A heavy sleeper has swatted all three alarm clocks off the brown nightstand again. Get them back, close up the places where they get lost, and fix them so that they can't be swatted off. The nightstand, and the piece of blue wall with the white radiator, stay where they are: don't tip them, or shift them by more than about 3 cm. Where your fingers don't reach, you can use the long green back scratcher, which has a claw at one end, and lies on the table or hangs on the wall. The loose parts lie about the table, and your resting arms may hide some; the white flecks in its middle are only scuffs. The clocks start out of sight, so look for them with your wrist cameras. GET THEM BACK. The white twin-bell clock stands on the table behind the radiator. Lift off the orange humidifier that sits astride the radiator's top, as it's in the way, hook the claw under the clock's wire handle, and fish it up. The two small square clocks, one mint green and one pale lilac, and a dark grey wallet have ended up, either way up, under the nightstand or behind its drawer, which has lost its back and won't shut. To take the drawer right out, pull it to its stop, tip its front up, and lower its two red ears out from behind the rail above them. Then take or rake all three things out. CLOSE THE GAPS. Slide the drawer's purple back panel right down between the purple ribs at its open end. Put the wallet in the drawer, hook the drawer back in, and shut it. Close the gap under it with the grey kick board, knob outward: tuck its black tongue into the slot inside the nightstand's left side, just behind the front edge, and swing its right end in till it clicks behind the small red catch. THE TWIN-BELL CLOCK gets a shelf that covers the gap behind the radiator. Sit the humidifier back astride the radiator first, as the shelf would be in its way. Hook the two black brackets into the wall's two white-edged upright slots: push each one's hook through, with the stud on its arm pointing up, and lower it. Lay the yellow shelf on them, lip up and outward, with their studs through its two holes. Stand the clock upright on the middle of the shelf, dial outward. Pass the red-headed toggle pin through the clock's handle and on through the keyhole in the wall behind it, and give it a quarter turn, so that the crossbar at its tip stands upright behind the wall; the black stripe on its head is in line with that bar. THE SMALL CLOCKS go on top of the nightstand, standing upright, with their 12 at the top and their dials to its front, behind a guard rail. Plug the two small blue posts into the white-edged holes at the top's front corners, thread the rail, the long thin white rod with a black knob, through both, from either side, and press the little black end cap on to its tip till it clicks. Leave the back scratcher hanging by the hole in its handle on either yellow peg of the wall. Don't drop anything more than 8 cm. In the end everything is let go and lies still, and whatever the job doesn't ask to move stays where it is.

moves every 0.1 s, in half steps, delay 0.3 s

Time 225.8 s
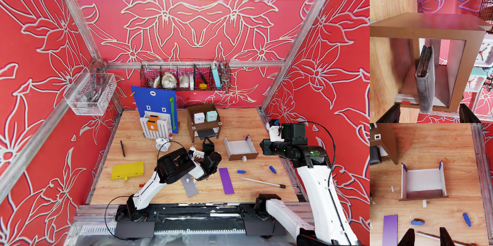C549 R590652344500576565600500500029 L529695379497508600496400508065

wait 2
L500502518
L501506531499502502500
L505506542
L512500541
L520496534499508502500
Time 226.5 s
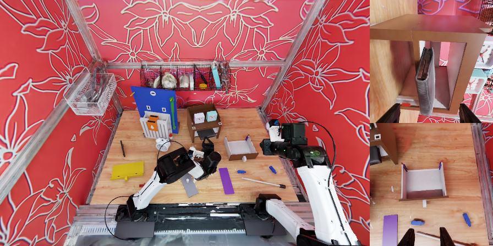C549 R590652344500576565600500500029 L528695380496508600496400508065

L521494521501508503500
L518496517500508504500
L516496518501506503500
L513494519
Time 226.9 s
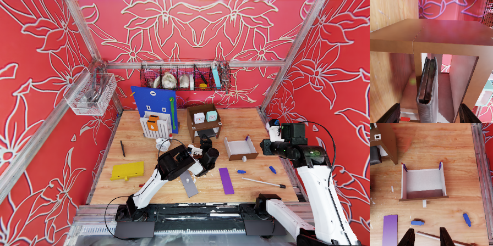C549 R590652344500576565600500500029 L527697386494508600495400508065

L511490523
L512490521501502498500
L516490514
L516492508
